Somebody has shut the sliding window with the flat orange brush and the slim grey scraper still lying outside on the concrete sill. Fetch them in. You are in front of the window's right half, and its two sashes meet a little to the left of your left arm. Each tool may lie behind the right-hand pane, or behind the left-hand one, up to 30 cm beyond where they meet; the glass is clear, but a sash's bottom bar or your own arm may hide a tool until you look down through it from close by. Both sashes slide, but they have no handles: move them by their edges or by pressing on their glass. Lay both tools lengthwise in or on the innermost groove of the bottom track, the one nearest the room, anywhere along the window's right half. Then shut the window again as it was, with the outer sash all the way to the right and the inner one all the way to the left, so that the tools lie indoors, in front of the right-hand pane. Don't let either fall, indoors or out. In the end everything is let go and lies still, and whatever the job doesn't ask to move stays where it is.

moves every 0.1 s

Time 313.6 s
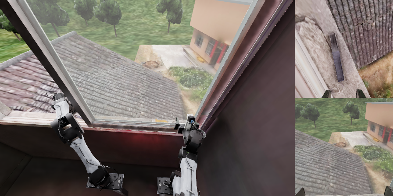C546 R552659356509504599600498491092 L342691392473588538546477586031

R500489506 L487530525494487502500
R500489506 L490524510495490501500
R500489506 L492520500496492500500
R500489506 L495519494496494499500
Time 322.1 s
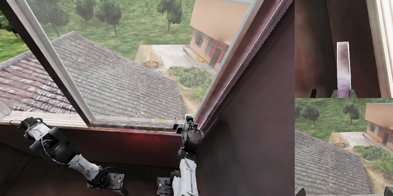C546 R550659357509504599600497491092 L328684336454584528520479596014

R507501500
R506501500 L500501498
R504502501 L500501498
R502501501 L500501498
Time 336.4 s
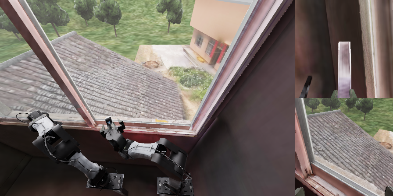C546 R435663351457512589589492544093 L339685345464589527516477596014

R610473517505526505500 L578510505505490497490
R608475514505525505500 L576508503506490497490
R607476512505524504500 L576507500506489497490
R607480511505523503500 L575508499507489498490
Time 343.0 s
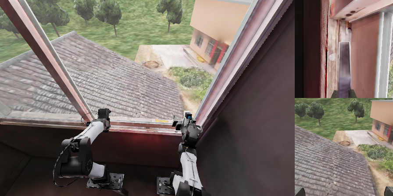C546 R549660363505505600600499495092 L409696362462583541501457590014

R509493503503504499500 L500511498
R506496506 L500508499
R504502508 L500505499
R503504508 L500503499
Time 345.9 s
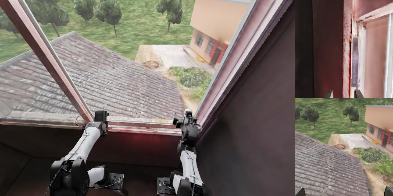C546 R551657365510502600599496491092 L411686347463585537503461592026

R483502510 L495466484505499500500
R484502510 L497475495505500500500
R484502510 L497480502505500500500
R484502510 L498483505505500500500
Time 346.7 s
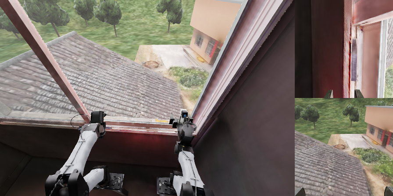C546 R545657365509502600599495491092 L410681344463584540503459591026

R485502510 L499492502
R485502510 L499497500
R485502510
R484502510499500503500
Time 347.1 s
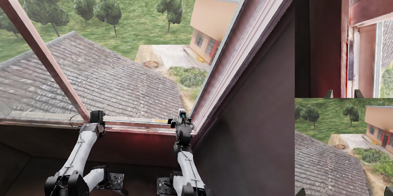C546 R543657365509502600599495491092 L410679344463583541503457590026

R485502510499500503500
R485502510
R500500500500500500500
R500500500
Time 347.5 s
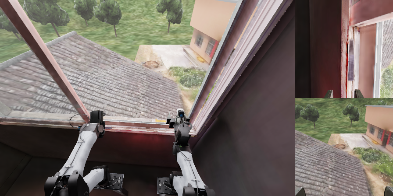C546 R541657365510502600599495491092 L410679344463583541503457590026

R504501500
R503502500
R502502501
hold
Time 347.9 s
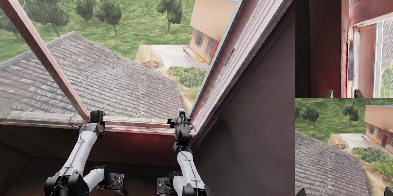C546 R542657365510502599599495490092 L410679344463583541503457590026

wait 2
R500502496499499502500
R500502490499498504500
R505501483499498503500
R508499478500498503500
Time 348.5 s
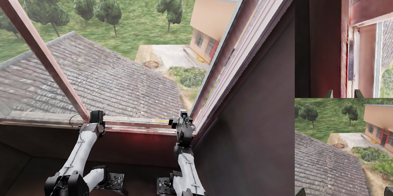C546 R545656362511502599599495489092 L410679344463583541503457590026

R514504482499496503500
R517510489497493503500
R522515494494490503500
R523514496493487503500
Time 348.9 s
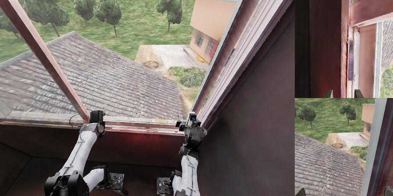C546 R557657358513505599599497487092 L410679344463583541503457590026

R520507498495486502500
R514500499498485501500
R506500500498486501500
R502501500499488501500
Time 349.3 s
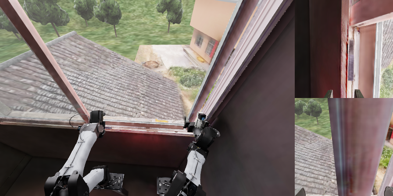C546 R566657357505508600600499495092 L410679344463583541503457590026

R496500500499490500500
R494502500499493500500
R493501500500495500500
R495502500500497501500
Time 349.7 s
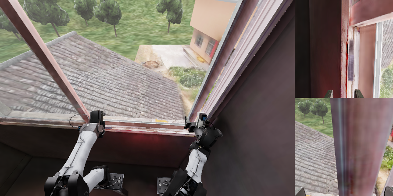C546 R565657357500508600600498500092 L410679344463583541503457590026

R496503500
R497503500
R498503500
R499503500
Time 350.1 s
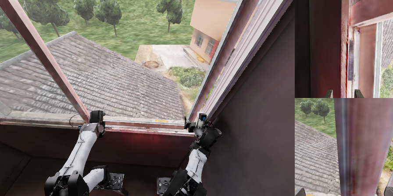C546 R565657357498508600600499502092 L410679344463583541503457590026

R499502500
hold
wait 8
R501502505
R503502510
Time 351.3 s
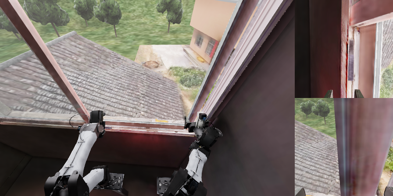C546 R565657358498508600600499502092 L410679344463583541503457590026

R503502514
R502499517
R501493516
R502489514
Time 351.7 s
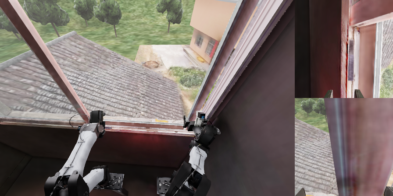C546 R565661361497510599600501503092 L410679344463583541503457590026

R500488510502500498500
R498488508502499498500
R493488506502498498500
R487488505502496498500
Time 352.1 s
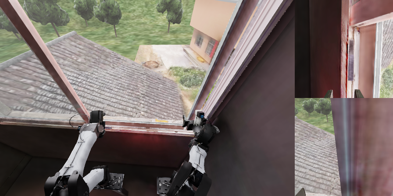C546 R564660362496510599600501504092 L410679344463583541503457590026

R480488504502494498500
R472488503502492498500
R461488503502490498500
R450488502503487498500
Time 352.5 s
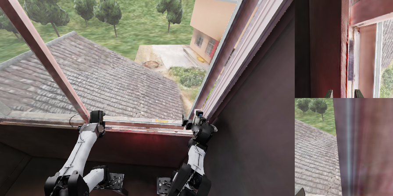C546 R563661363502512599600500498093 L410679344463583541503457590026

R436489503503484499500
R423489503504482499500
R411488503504480500500
R404489504503479500500
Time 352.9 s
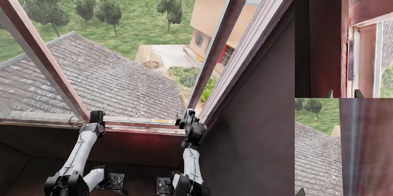C546 R552661364506512599600498494093 L410679344463583541503457590026

R399489504503478500500
R398488503504478500500
R395488503504479501500
R393489502504479501500
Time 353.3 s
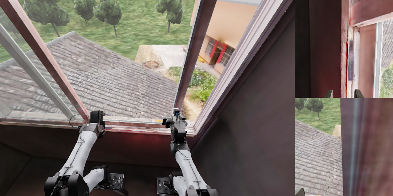C546 R531661366504512599600497496093 L410679344463583541503457590026

R392489501503479501500
R392488501503480501500
R393487501502481501500
R395487501502482502500
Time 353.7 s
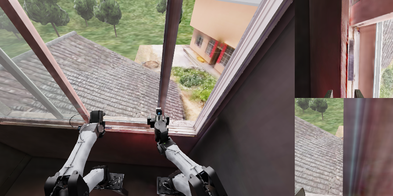C546 R509661367501511599600495500093 L410679344463583541503457590026

R397487500503483502500
R398486500503483503500
R402486499502484503500
R405486499502483503500
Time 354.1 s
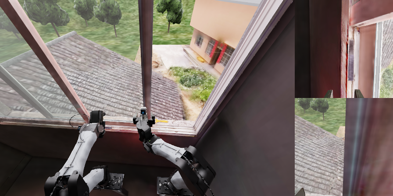C546 R484661369500511599600493501093 L410679344463583541503457590026

R410486498502483503500
R415485498502483504500
R422485498502484504500
R427485497502484504500
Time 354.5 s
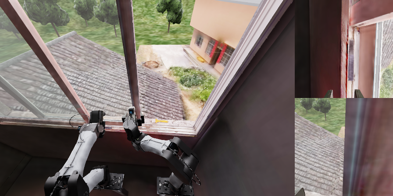C546 R467661370497510599600493503093 L410679344463583541503457590026

R434485497502485503500
R440485496502485503500
R448486496502486503500
R454486496501487503500
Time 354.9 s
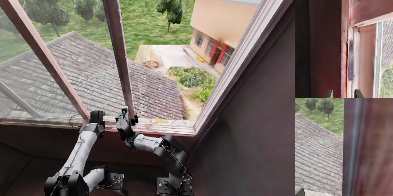C546 R457661371494510599600494507093 L410679344463583541503457590026

R479486494501488503500
R502486493501489503500
R513487486502490502500
R520487480502493502500
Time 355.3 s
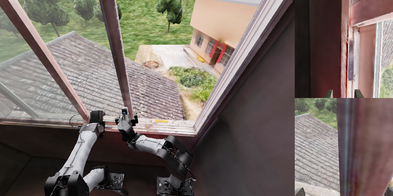C546 R456661368486510598599496515093 L410679344463583541503457590026

R526498482496490494500
R530509484491486486500
R537520491485480478485
R539525496482475473485
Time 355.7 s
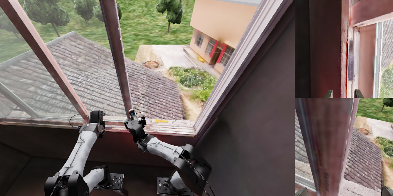C546 R472667363478528593595482527082 L410679344463583541503457590026

R541529506479472471478
R538530512478469471484
R533524521478466472477
R528517529480464474484
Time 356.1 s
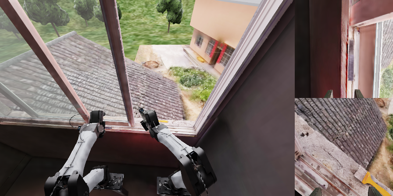C546 R494682366477565572578468554052 L410679344463583541503457590026

R527522532479463474478
R529524533479462474485
R532524535480461475492
R535524536481461475500
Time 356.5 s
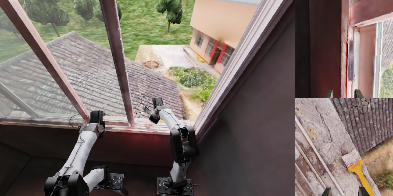C546 R510693373482591537548475584033 L410679344463583541503457590026

R535523533483464478500
R534523529485466480500
R530517524490472483500
R526514520493477486500
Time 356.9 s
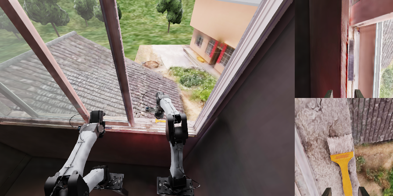C546 R521700382492599514518487598032 L410679344463583541503457590026

R517506512496485491500
R510501507499490494500
R506499504500494497500
R504498503500496498500
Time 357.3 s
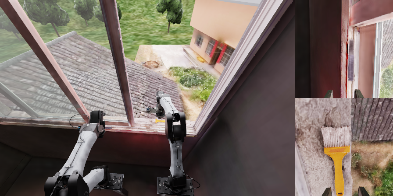C546 R524701384496599512509488599032 L410679344463583541503457590026

R503498503500497498500
R503499502500497499500
R502500501
R502502500
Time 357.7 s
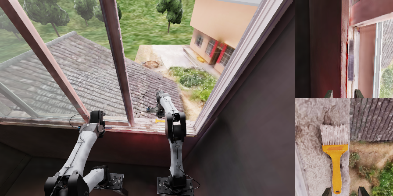C546 R525701385496599513506488599032 L410679344463583541503457590026

hold
hold
hold
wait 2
R502513499497502499500
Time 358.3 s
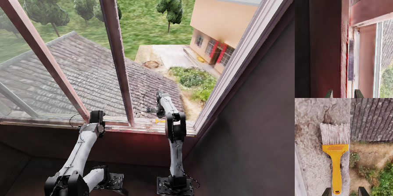C546 R525701385496599512506488599032 L410679344463583541503457590027

R504526497494503498500
R504533495492502498500
R503532494493502499500
R502523495495502499500
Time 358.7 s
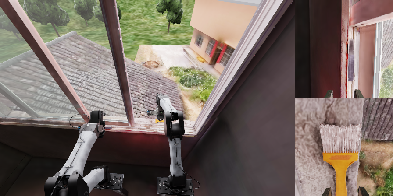C546 R526710383498600504506496600032 L410679344463583541503457590027

R501518494495502499500
R500516494496502500500
R500515495496502500500
R500511495497502500500
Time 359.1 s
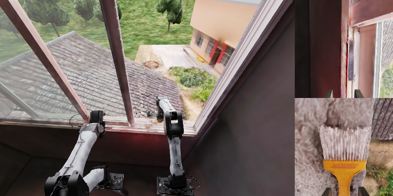C546 R526714382499600500506500600032 L410679344463583541503457590027

R500509496
R500507497
R500505497
R500505497
R500505497
R500505497
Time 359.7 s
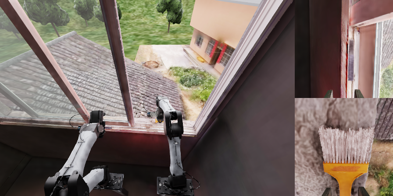C546 R526715382499600500506500600032 L410679344463583541503457590027

R500505497
R500505497
R500505497
R500505496
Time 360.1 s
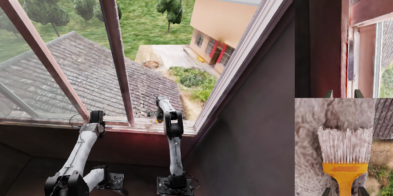C546 R526715382499600500507500600032 L410679344463583541503457590027

R500505496
R500505496
R500505496
R500505497
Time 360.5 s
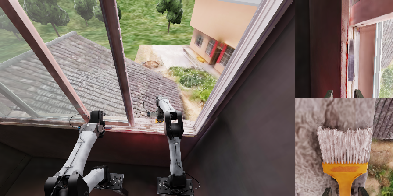C546 R526715382499600500508500600032 L410679344463583541503457590027

R500506496498500500468
R500507496498500500468
R500506494497499500488
R500506493497499500488
R500506493497499500488
R500506493496499500490
R500506493496499500490
R500506494497499500490
R500506494497499500490
R500506494497499500490
R500506494497499500490
R500506494497499500490
R500506494497499500490
R500506494497499500490
R500506494497499500490
R500506494497499500490
R500506494497499500490
R500506494497499500490
R500506494497499500490
R500501495498499500506
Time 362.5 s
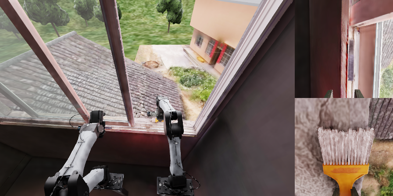C546 R526715383499600501508499600013 L410679344463583541503457590027

R500496496499499500500
R499487499502499500500
R499478501505499500500
R499461504509499501500
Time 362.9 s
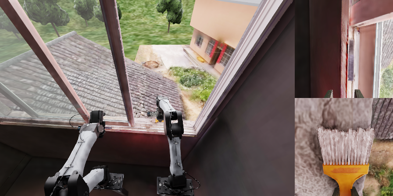C546 R526715382499600501508499600014 L410679344463583541503457590027

R499444507513499501500
R498432512517499501500
R498425513519499501500
R497438491512499501500
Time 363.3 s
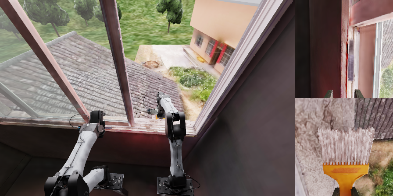C546 R526705384498600509508491599014 L410679344463583541503457590027

R496454469504499501500
R493461448498498501500
R490460437496498502500
R489466441497498502500
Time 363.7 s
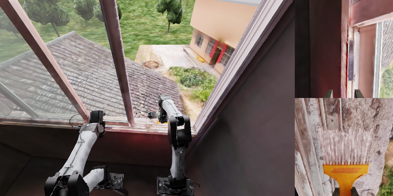C546 R528697365499600502509498600014 L410679344463583541503457590027

R486474449499497502500
R487490465500497501500
R489501476500497500500
R492497489503498500500
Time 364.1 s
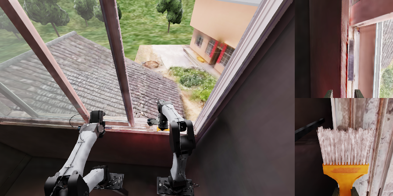C546 R527699351499600494508506600014 L410679344463583541503457590027

R493488498505498500500
R493482504507498501500
R493480505508498501500
R493480505507498501500
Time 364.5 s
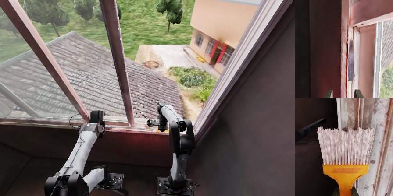C546 R526700350500600493508507599014 L410679344463583541503457590027

R493480504507498501500
R495483504506498500500
R497489504504499500500
R499494503
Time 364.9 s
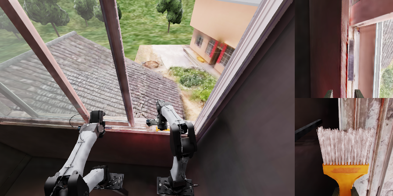C546 R525696351499600499507501600014 L410679344463583541503457590027

R500497503
R500497504
R500497504
R500498502
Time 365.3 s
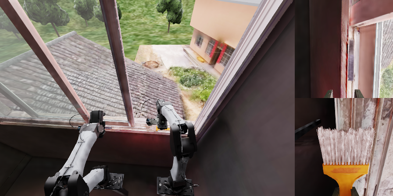C546 R525695352499600500507500600014 L410679344463583541503457590027

R500500501
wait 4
R501507499
R502514498
R502519497
R503523492497500500500
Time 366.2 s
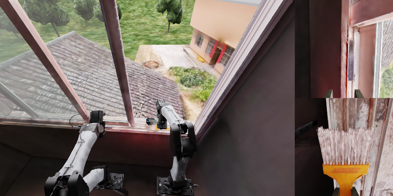C546 R525696354499600503507497600014 L410679344463583541503457590027

R503522491496500500500
R503520491496499499500
R503518492496499499500
R503516491496499499500
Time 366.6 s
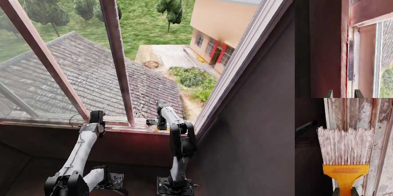C546 R525699354499600504507496600014 L410679344463583541503457590027

R503515491495500500500
R502514491495500500500
R502514492496499500500
R502513492496500500500
R502513491495500500500
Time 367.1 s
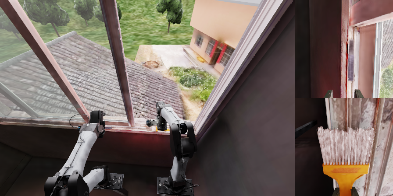C546 R525700353499600503507497600014 L410679344463583541503457590027

R502511493496499500500
R502508496497499500500
R501507497
R500504499
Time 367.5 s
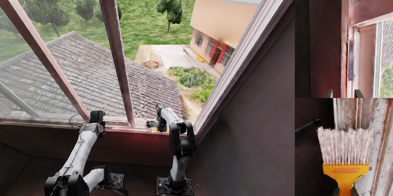C546 R525702351499600500506500600014 L410679344463583541503457590027

hold
hold
hold
R499500500500500500514
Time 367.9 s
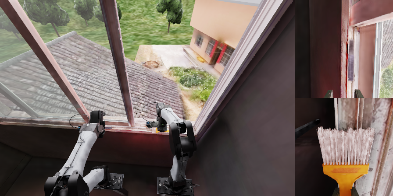C546 R525702352499600500505500600016 L410679344463583541503457590027

R499500500500500500514
R500500500500501500508
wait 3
R500497500
R500495501502500501500
R499484503505500501500
R499474504509500501500
